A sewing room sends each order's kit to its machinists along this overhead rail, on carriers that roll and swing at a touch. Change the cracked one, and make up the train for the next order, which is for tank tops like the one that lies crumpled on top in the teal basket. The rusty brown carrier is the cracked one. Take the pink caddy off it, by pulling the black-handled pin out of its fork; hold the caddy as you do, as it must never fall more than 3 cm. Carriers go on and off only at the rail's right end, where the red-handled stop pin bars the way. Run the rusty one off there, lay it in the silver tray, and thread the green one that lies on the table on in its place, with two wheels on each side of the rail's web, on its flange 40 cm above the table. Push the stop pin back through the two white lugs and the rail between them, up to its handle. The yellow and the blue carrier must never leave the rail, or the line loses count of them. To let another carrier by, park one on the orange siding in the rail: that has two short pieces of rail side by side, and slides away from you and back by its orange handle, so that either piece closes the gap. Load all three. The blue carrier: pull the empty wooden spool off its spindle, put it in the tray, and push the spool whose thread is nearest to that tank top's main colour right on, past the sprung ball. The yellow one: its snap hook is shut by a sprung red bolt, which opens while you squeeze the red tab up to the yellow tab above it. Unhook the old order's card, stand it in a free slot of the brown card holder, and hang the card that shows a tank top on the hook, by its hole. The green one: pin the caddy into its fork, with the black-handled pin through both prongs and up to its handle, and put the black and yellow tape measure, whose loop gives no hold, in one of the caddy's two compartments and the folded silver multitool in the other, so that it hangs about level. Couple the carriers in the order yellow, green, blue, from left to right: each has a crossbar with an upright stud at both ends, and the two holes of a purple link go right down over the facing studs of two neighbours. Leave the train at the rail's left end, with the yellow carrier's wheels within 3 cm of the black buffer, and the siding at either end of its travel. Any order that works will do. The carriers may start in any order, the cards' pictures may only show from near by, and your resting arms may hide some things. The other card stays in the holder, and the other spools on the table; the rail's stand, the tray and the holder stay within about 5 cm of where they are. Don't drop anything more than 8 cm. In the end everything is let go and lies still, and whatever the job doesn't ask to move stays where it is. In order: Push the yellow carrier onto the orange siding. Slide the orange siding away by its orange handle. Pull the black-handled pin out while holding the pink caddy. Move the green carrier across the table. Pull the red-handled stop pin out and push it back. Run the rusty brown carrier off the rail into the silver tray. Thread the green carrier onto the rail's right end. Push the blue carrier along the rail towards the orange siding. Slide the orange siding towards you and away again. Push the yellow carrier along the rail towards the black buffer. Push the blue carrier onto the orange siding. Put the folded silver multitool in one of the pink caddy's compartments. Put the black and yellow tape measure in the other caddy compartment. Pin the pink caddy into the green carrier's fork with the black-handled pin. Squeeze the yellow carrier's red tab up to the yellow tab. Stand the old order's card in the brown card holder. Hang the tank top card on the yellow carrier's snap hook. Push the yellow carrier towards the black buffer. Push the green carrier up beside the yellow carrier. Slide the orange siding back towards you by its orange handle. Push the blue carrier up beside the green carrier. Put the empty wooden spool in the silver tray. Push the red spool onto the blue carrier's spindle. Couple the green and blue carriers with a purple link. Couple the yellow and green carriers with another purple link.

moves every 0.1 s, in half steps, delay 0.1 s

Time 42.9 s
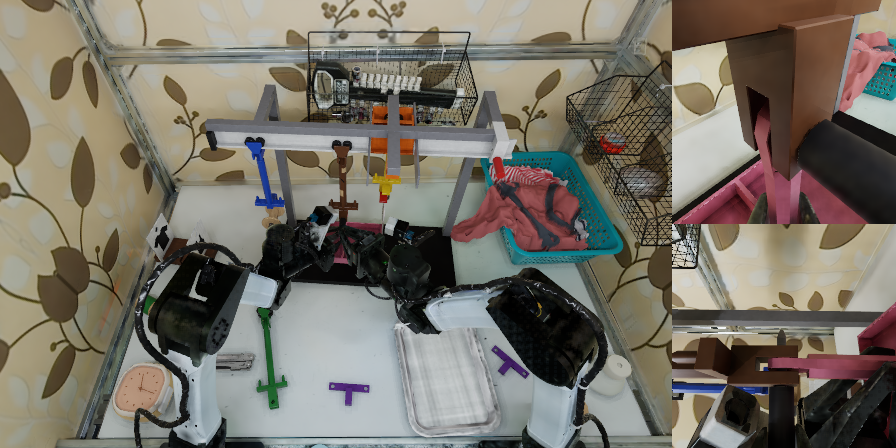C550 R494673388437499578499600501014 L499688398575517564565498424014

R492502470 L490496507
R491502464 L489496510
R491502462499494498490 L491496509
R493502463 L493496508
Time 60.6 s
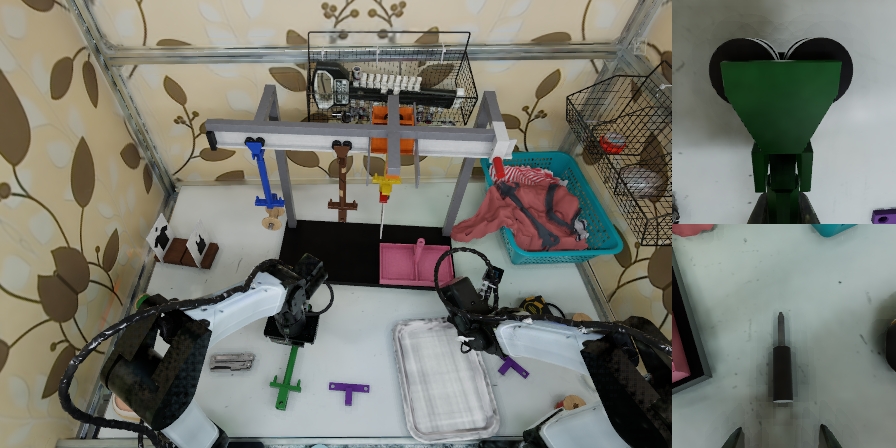C550 R574715362534571562587502451040 L473715340500600500598500480014

L566506494502550499490
L544516499504534498490
L521528503504518498490
L514532506505508497490
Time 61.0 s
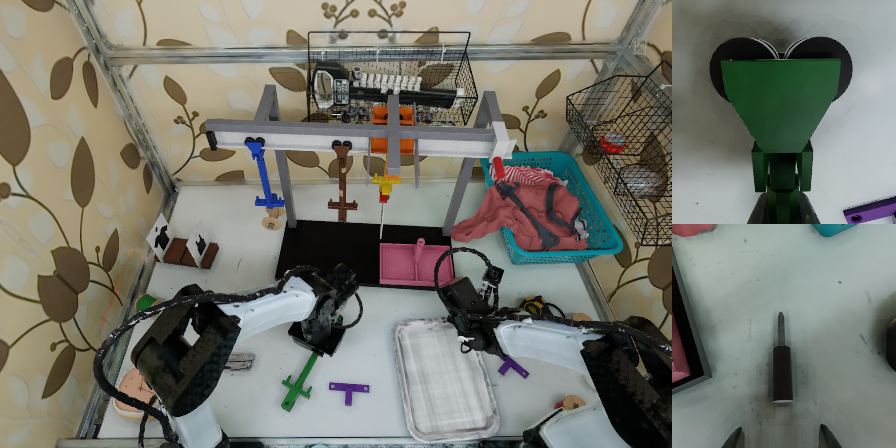C550 R574715362534571562587502451040 L484719338499600499589501454014

L507528505505504497490
L504520505
L502508504
L502502504
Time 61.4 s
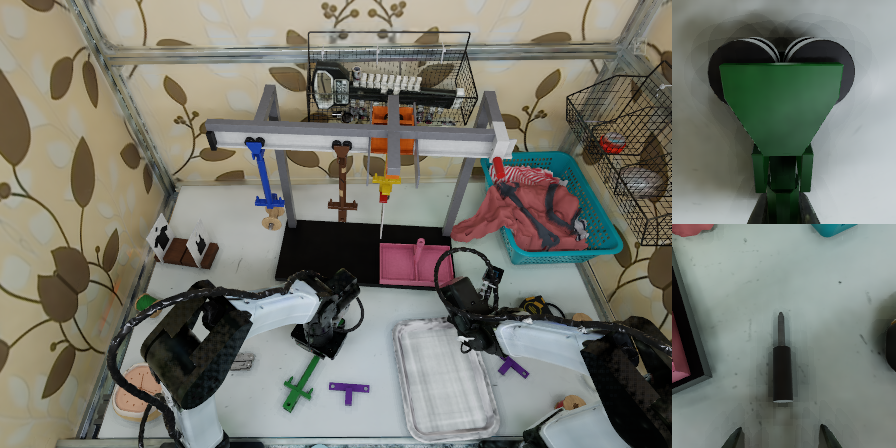C550 R574715362534571562587502451040 L484722338500600500588500453014

hold
hold
hold
hold
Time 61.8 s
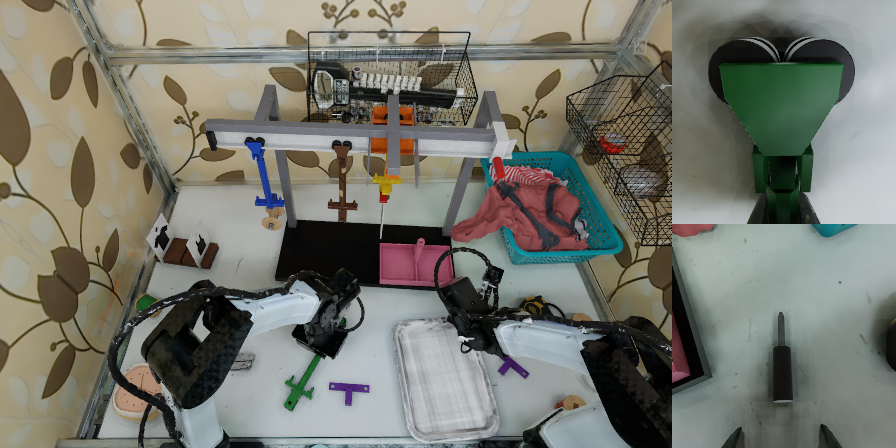C550 R574715362534571562587502451040 L485723339500600501588500453014

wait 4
L497500499500500500530
L497500499500500500530
L499500498500500500524
L502496504
L501496502
